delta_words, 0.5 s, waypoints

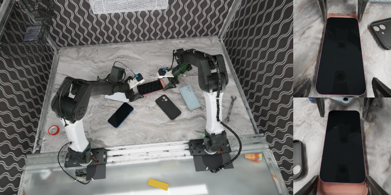R 76 833 517, -70 66 -26, -34 1 94, 75. L -57 826 471, 72 65 23, 33 -5 -94, 92. Camera 848, -2 89 46, 100 2 0

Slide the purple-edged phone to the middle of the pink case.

R right 0 close 41 L right 2 away 2 tipaway 2 tipright 1 open 1
